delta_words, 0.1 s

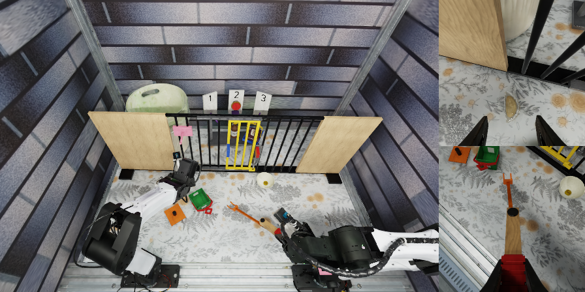R 203 696 215, -39 77 50, 75 -5 66, 23. L -156 793 488, -18 71 68, 97 1 25, 52. Camera 886, 1 77 64, 100 -1 0

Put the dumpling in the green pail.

R tipaway 0 close 23 L right 1 down 2 near 2 tipaway 0 open 1
